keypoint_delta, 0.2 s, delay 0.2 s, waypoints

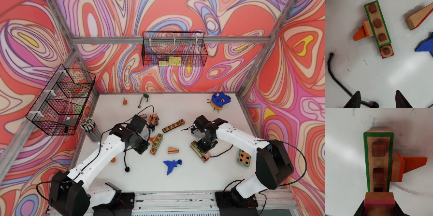R 234 813 353, 0 100 0, 82 0 57, 31. L -99 745 346, 21 95 25, 74 1 -67, 45. Camera 891, 0 78 63, 100 0 0

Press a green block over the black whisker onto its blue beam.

R498510502530500508479501474 L501500499502501499495499505
